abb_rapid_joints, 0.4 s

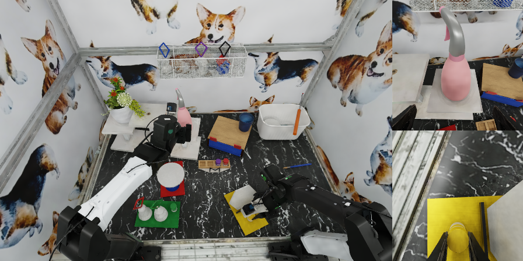R joints 22 71 33 -48 -32 -86, 129 -156 47, -16 50 -85, 94 33 1, 25. L joints -29 78 69 -15 -17 -8, 401 137 304, 91 -16 -39, -18 -98 0, 90. Camera -129 67 884, 65 -1 -76, -3 -100 -1
T_ROB_R: MoveAbsJ [22.0,71.5,32.6,-48.0,-31.8,-86.2], vmax, fine, tool0;
T_ROB_R: g_MoveTo 24.9;
T_ROB_L: MoveAbsJ [-28.8,78.2,68.7,-14.5,-17.2,-7.9], vmax, fine, tool0;
T_ROB_L: g_MoveTo 90.4;

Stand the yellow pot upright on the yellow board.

T_ROB_R: MoveAbsJ [21.8,73.1,31.3,-46.7,-31.6,-86.7], vmax, fine, tool0;
T_ROB_R: g_MoveTo 62.2;
T_ROB_L: g_MoveTo 90.8;
